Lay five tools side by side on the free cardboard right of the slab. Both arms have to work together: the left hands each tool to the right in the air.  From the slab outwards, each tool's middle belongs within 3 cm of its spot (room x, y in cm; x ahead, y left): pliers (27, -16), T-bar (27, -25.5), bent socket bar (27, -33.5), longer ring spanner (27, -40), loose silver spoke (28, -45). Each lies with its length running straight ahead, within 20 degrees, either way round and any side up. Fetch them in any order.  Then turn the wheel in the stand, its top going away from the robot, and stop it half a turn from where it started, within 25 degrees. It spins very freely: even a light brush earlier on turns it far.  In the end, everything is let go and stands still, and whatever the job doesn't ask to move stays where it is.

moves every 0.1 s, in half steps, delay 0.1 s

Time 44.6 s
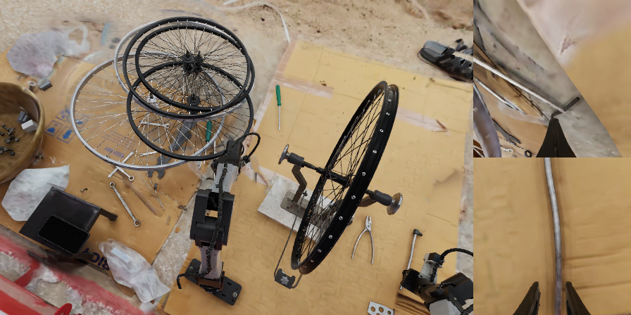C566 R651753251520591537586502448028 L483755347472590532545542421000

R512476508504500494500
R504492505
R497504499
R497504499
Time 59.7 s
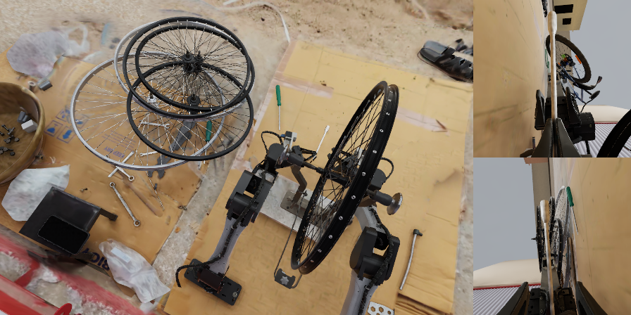C566 R594735364444503583498600496047 L580734359597508524508400498006

R489496522507504497500 L509516501491498495495
R479500528 L504518500495498498495
R469504531 L503522501
R475504523 L503524501
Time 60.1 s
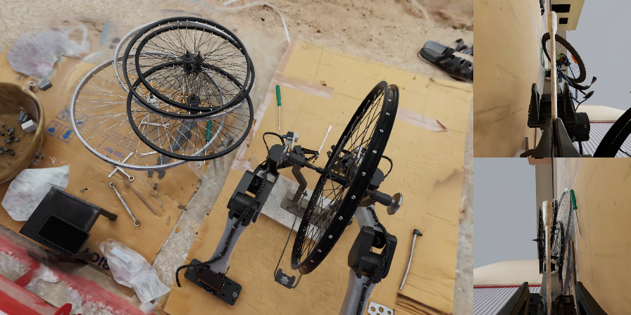C566 R592734367445500583500600500047 L581733359597505524506400500006

R483508517 L503526501
R491512516 L503526501
R494512517494504500500 L503524501
R490514517494502500500 L501514502
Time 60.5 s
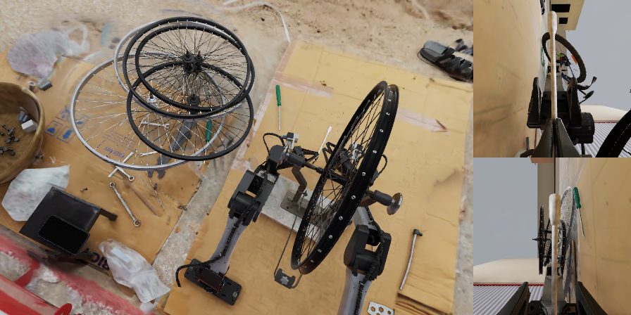C566 R589734369445499583501600502047 L581735358597506523506400501006

R486514514494502500500 L501504502
R484516515 L499498503
R486516514
R494514511
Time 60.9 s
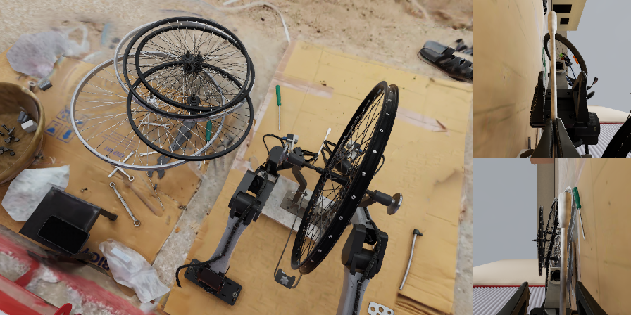C566 R587735372445499583500600501047 L581737358597506524506400502006

R498512507
R501510504
R503510501
R503510501
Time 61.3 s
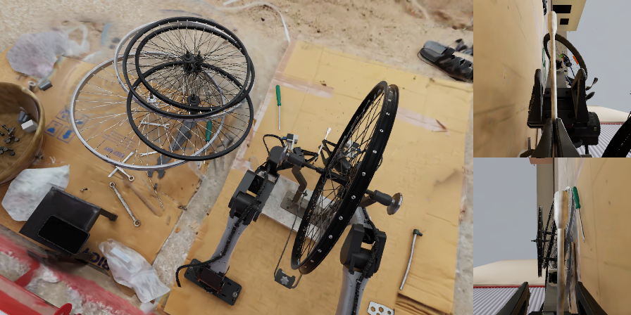C566 R586735372445500584500600500047 L581737359597506524506400502006

R501508502
R501506502
hold
hold
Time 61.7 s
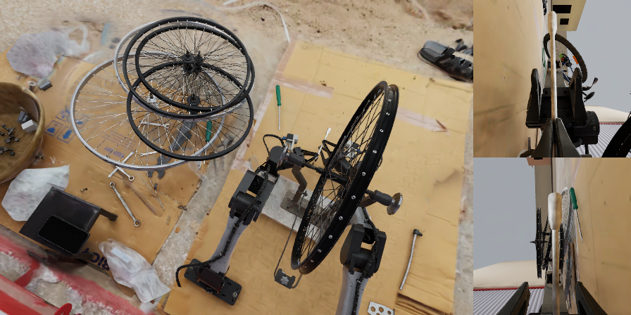C566 R586736373446501584500600498047 L581737359597506524506400502006

hold
hold
hold
R499498498500500500460
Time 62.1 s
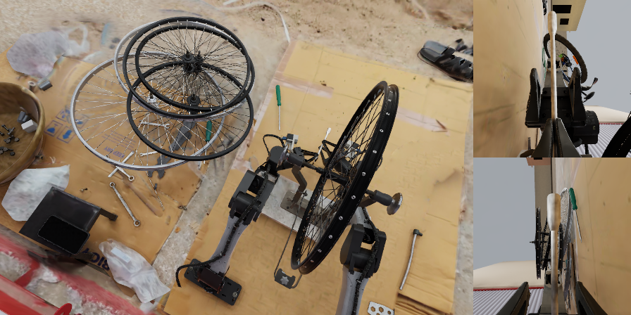C566 R586736373446502584500600498047 L581737359597506524506400502006

R499500498500500500460
R499500498500500500472
R499498498501498502494
R499498498501500502495
